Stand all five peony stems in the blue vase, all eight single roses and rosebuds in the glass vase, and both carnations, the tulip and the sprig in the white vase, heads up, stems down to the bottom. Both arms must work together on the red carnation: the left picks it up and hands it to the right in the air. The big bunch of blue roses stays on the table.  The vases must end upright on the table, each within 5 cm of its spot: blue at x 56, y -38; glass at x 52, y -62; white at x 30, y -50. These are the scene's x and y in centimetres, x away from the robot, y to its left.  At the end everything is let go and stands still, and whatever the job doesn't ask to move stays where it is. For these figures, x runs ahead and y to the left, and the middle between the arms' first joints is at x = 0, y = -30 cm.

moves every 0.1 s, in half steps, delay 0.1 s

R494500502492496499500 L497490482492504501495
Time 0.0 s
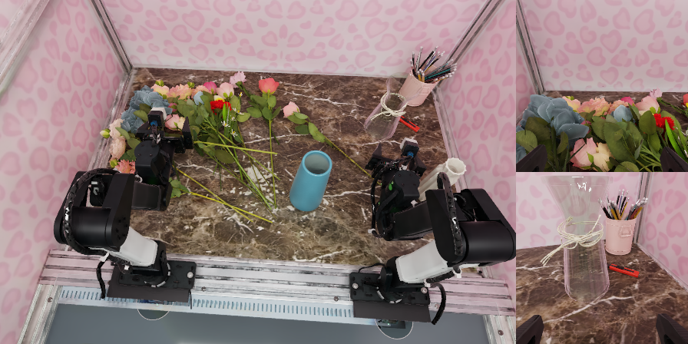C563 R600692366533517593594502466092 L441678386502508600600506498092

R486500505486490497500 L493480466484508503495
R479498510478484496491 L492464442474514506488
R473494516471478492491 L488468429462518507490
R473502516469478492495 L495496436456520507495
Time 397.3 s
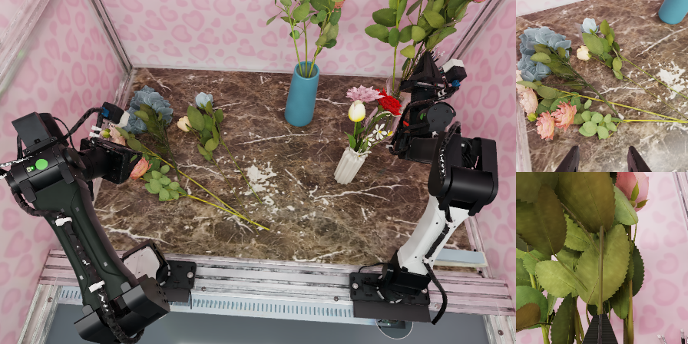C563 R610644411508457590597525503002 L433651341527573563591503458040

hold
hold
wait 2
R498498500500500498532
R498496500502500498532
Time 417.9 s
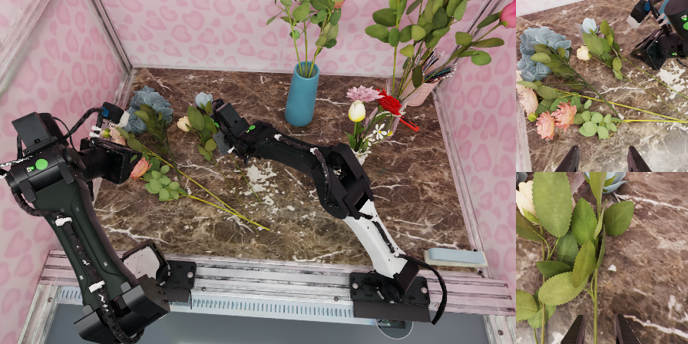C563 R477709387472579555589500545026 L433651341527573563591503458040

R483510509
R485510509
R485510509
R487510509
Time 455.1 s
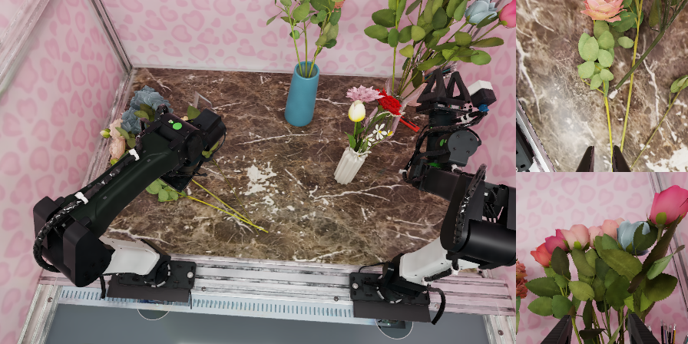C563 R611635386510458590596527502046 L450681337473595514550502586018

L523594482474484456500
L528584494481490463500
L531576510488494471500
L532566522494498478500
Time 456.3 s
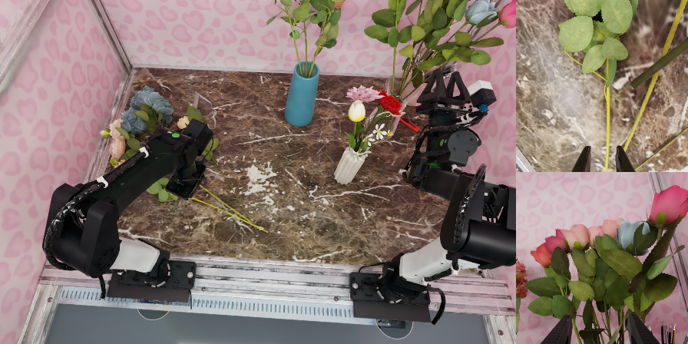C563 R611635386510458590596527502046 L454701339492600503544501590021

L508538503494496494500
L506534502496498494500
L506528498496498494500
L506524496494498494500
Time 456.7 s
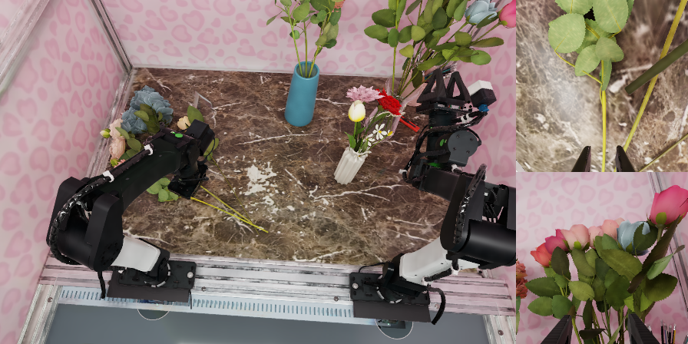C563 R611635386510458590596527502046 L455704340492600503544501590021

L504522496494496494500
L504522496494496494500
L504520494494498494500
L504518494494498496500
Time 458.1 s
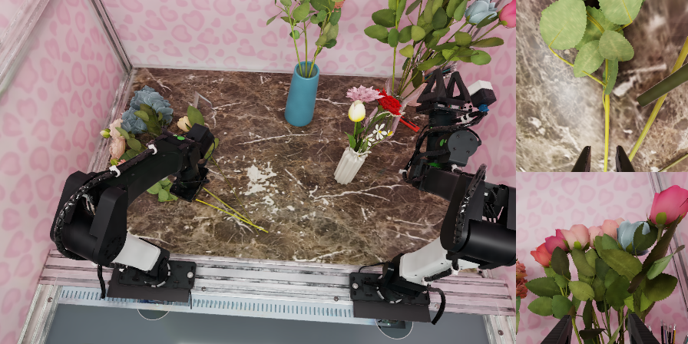C563 R611635386510458590596527502046 L454710338493600498543505590021

L499536512
L501524514506502498500
L503518514506502498500
L503516512
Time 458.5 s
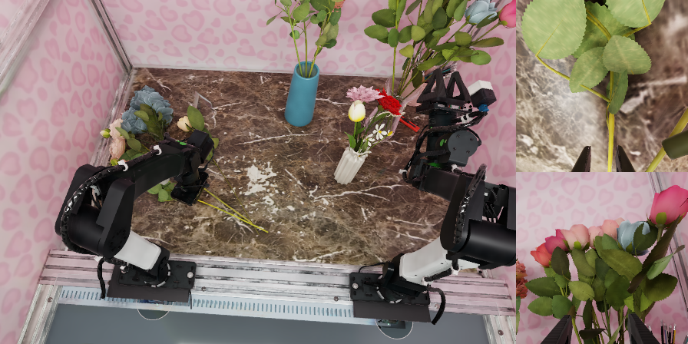C563 R611635386510458590596527502046 L454715339493600498543504590021

L503518508
L500518506
L500512506
L500512506
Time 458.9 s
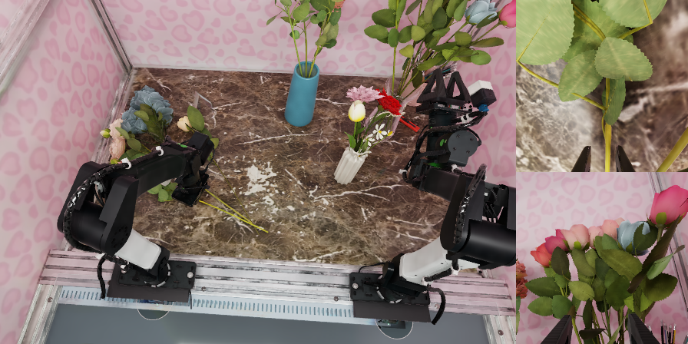C563 R611635386510458590596527502046 L454718339494600499543504590021

L500514506
L500512504
L500506504
L502502504
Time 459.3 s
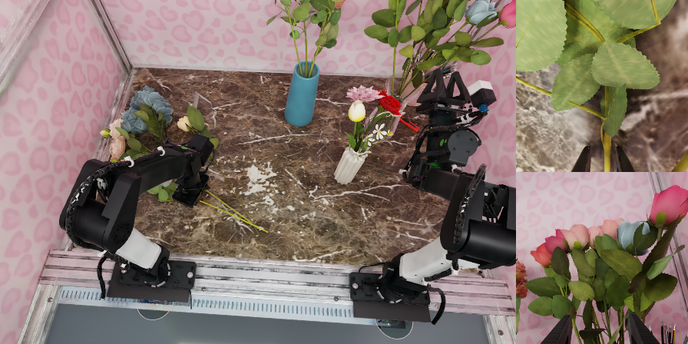C563 R611635386510458590596527502046 L454719339494600499543504590021

L502500504
L500500504
L500500504
L502500504
L502500504
L500500504502500500479
L502500504502500500479
L500500502502500500493
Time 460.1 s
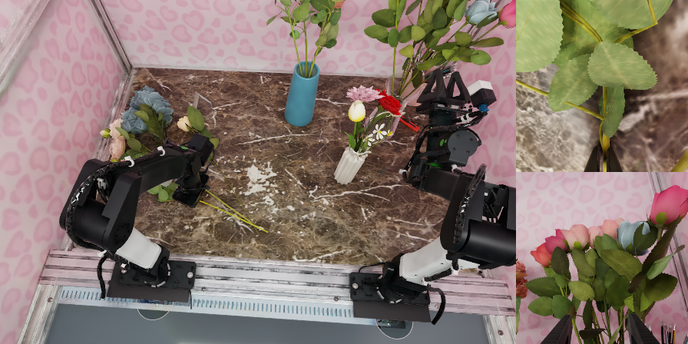C563 R611635386510458590596527502046 L454720340494600499543503590002

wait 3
L497496490
L494494478
L492474471502502506498
L491454465503504510498
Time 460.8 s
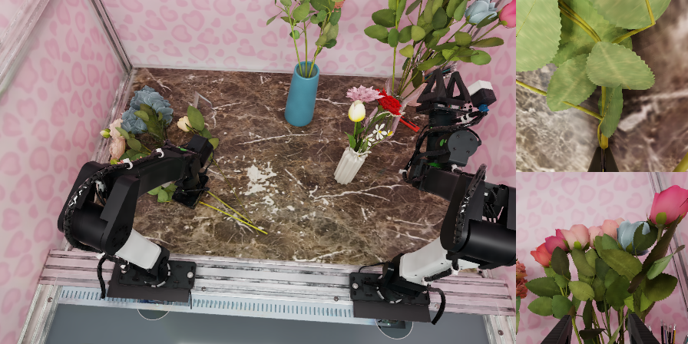C563 R611635386510458590596527502046 L453719338494600500543502590002

L490430475507506517498
L488416481510508523498
L488398495514512531498
L489384507519514535498
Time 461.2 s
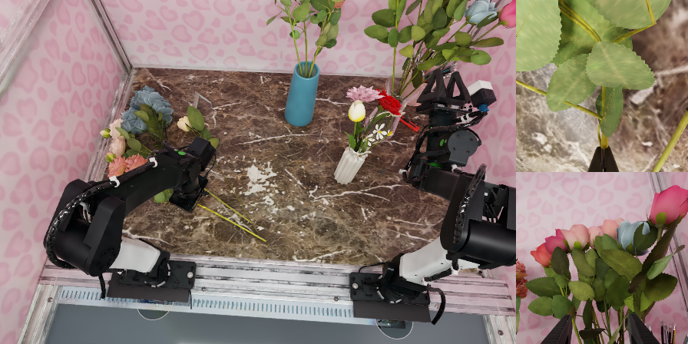C563 R611635386510458590596527502046 L454711335490599505548501588002

L487374515521518538498
L483368517523520540498
L481366520523522542498
L479364520525522542498
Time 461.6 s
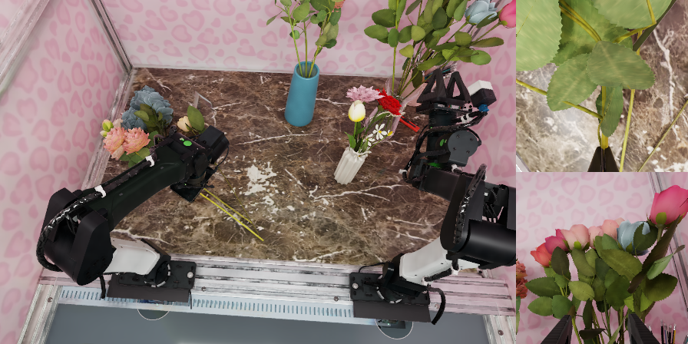C563 R611635386510458590596527502046 L456694339478596518558498582002

L479370520523522542498
L477378518521522540498
L477404514515518537498
L477426510513516533498
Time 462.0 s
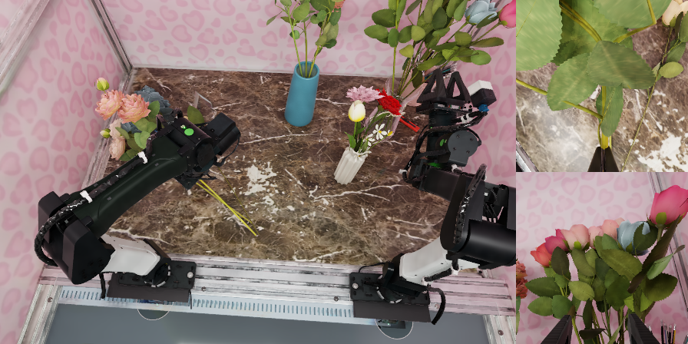C563 R611635386510458590596527502046 L457675343468589532566496575002

L480452504508510525498
L484468501506508520498
L488476503503504514498
L490478503503504512498
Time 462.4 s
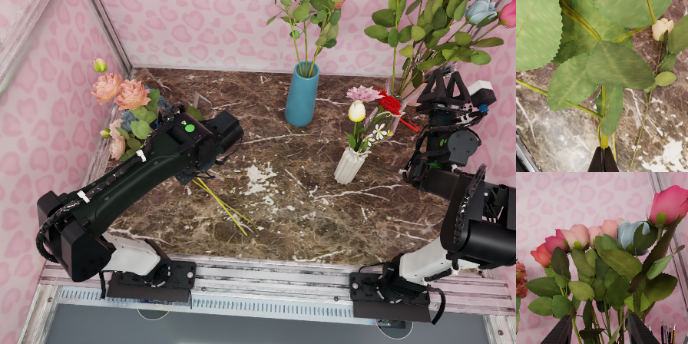C563 R611635386510458590596527502046 L456670344462585536569501572002

L492478505505504510498
L492478505505504508498
L494482504504502506498
L496488502
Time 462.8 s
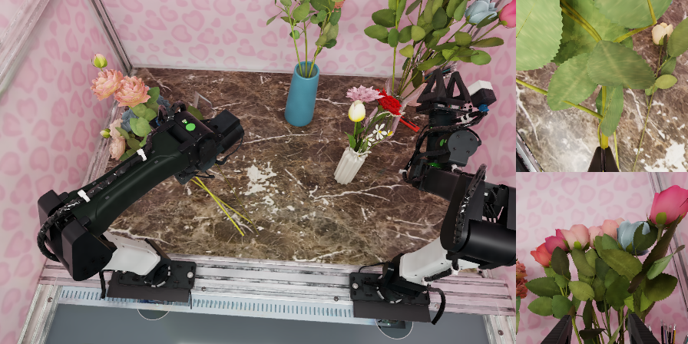C563 R611635386510458590596527502046 L455668344460584537570502571002

L498494500
hold
hold
hold
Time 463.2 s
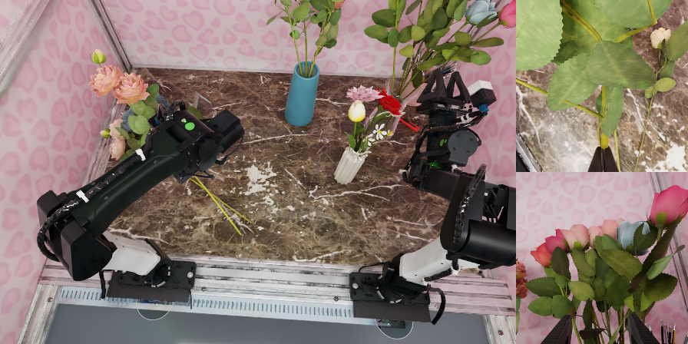C563 R611635386510458590596527502046 L454667344459583538570503571002

hold
L515488511506506500499
L528474522514512501499
L549452540524522502499
L560436555532528503499
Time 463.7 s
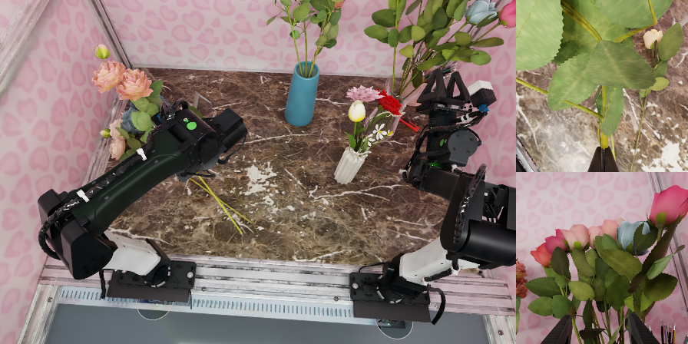C563 R611635386510458590596527502046 L458664346460581544574500567002

L569426567539532505499
L574422570541534505499
L574420572543534507499
L578416574544536505499
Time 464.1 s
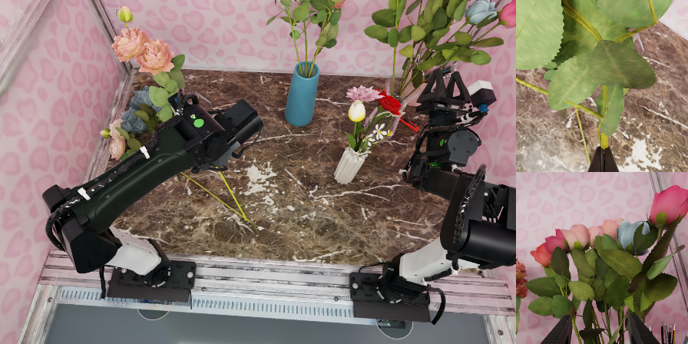C563 R611635386510458590596527502046 L469653355468570563585492552002

L580414576544536505499
L582410578546536504499
L586406580546538502499
L590404577548538502499
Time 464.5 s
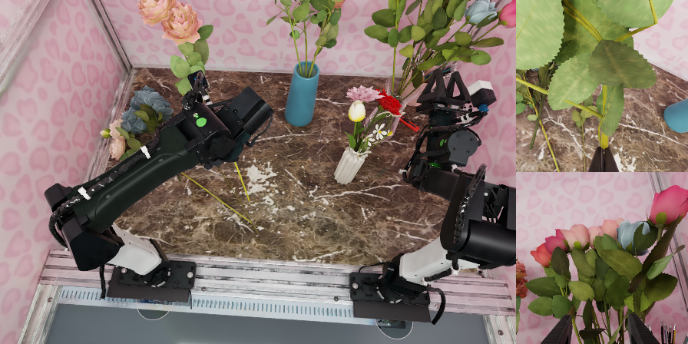C563 R611635386510458590596527502046 L478644363477558578593488536002

L594398577548540500499
L594396577548540500499
L594398577548540500499
L598396577548542498499
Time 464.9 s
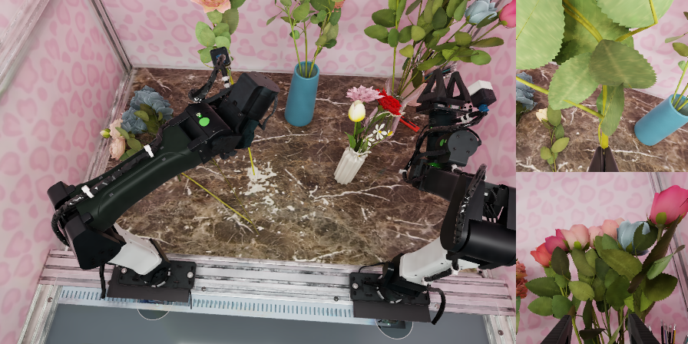C563 R611635386510458590596527502046 L490632373491541591598488515002

L598392575550544496499
L596384575550546494499
L596374571554548492499
L593366567555548490499
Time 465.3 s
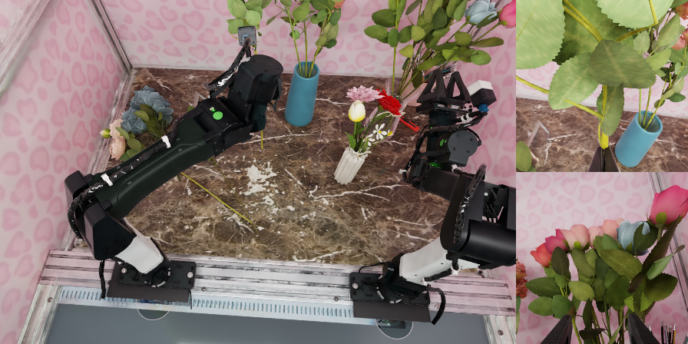C563 R611635386510458590596527502046 L503623384507525596600492495002

L593364563556550492499
L593364561556550492499
L593370559554550494499
L593378557552548494499
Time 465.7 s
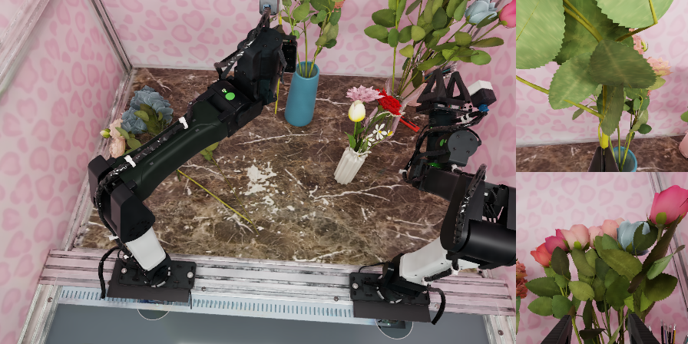C563 R611635386510458590596527502046 L516610395525507597597495475002

L589400555546542494499
L582420554538536495499
L572448551528526496499
L562464551522520494499
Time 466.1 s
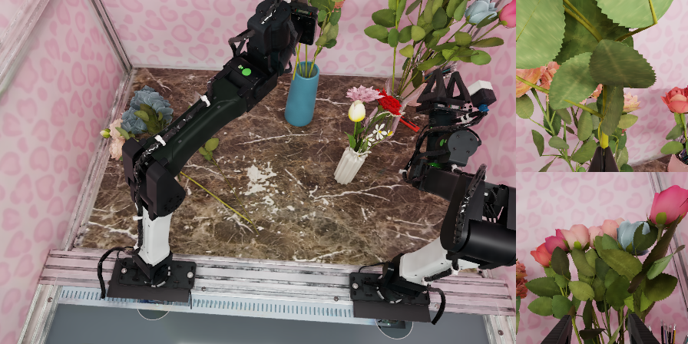C563 R611635386510458590596527502046 L529600407539493592592500461002

L543494535516514495499
L528518524512512497499
L515538513508510497499
L511540511510510495499
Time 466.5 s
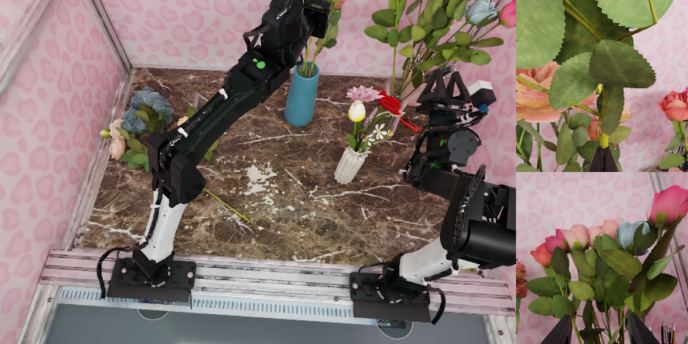C563 R611635386510458590596527502046 L536604413542492590591501458002

L507540510510510495499
L502526506511510493499
L500516504513510489499
L500516504513510489499
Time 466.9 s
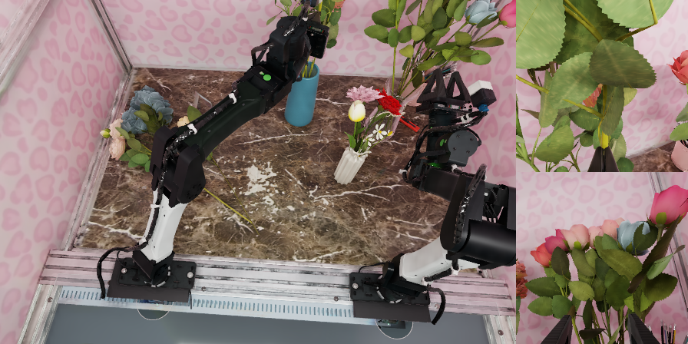C563 R611635386510458590596527502046 L538621416543500591590504458002

L500522506511510489499
L503528508509508491499
L502512506511508489499
L505522508509508491499
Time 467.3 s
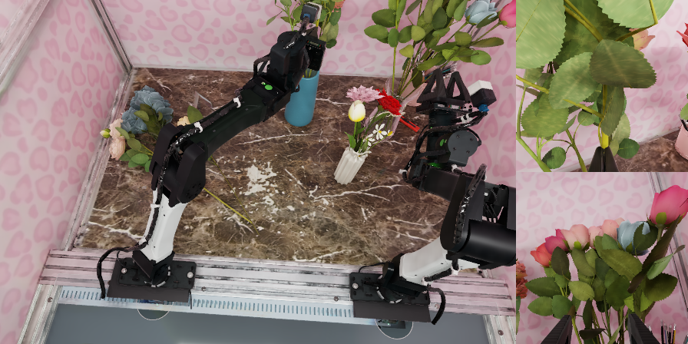C563 R611635386510458590596527502046 L538632417543503590590505457002

L507540511508508493499
L507542513506508494499
L509556517504508496499
L509556517504508496499
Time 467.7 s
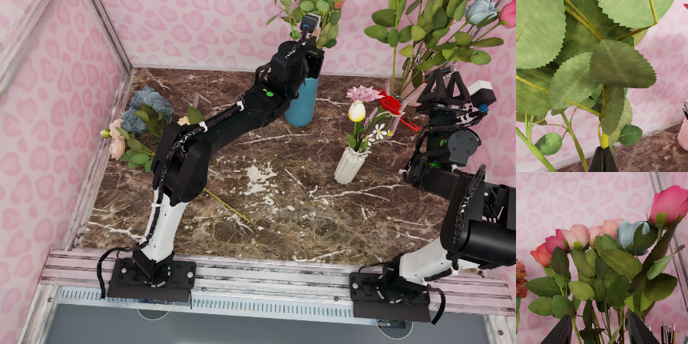C563 R611635386510458590596527502046 L539641418542506590590506457002

L507546513504508494499
L507538511503508492499
L507528511505508492499
L505520512507508489499
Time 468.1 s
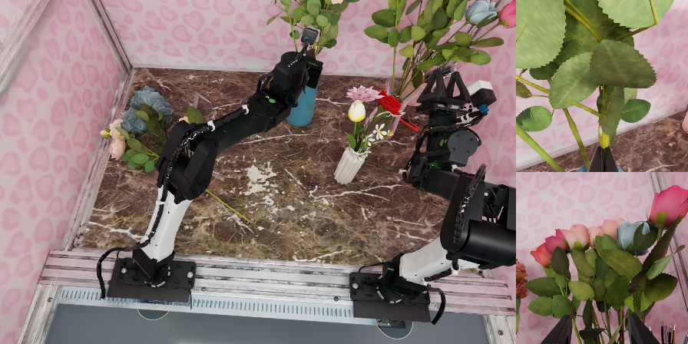C563 R611635386510458590596527502046 L540650419542510590590507457002

L505518510507508489499
L503514510507508489499
L503504508507508489499
L503500508507508489499
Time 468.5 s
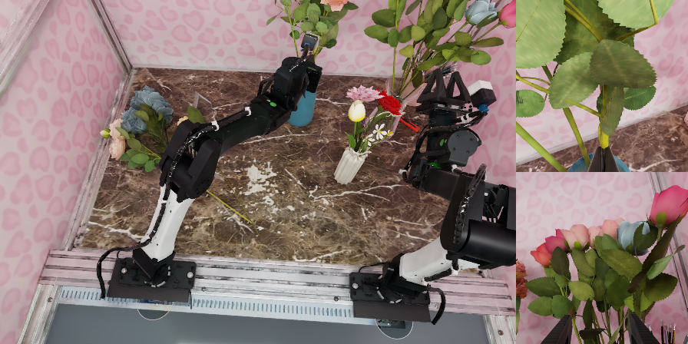C563 R611635386510458590596527502046 L540655420542512590590508457002

L503500508507508489499
L503506508507508489499
L505512510505508490499
L503508508505508490499
